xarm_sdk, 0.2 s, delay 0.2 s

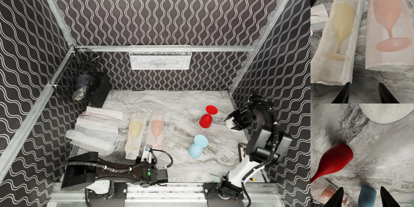R 341 -398 138, 20 30 -93, -78 -53 -34, 59. L 153 118 88, 76 10 -64, -6 -97 -23, 42. Camera -120 56 908, 63 0 -78, 0 -100 0
right.set_servo_cartesian([341.2, -398.0, 138.4, -160.2, 7.3, -53.1])
right.set_gripper_position(522)
left.set_servo_cartesian([152.8, 118.0, 87.8, -160.6, -47.1, -18.2])
left.set_gripper_position(369)

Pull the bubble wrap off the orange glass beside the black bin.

right.set_servo_cartesian([375.4, -433.3, 143.6, -168.8, -9.5, -40.0])
right.set_gripper_position(531)
left.set_servo_cartesian([149.9, 118.8, 85.5, -158.3, -45.5, -20.6])
left.set_gripper_position(373)
